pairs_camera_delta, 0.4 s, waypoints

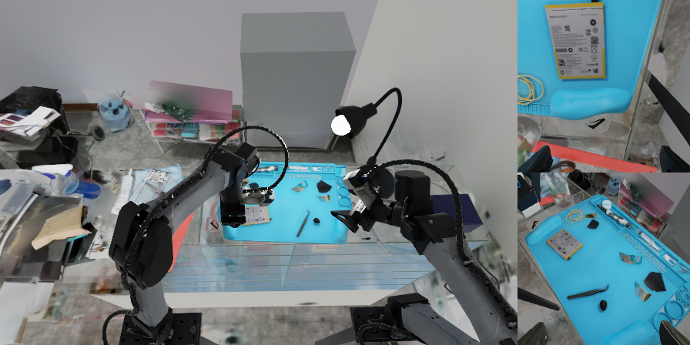R 226 79 774, -62 -11 78, 64 -64 42, 86. L -72 113 850, 0 54 84, 11 84 -54, 85. Camera 888, -1 -55 -84

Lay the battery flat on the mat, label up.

R: position x=+0 y=+0 z=+0 rotation rx=-0.1 ry=+0.0 rz=+0.0 | L: position x=-12 y=+7 z=-15 rotation rx=-0.3 ry=+0.2 rz=+0.8 grip=+1
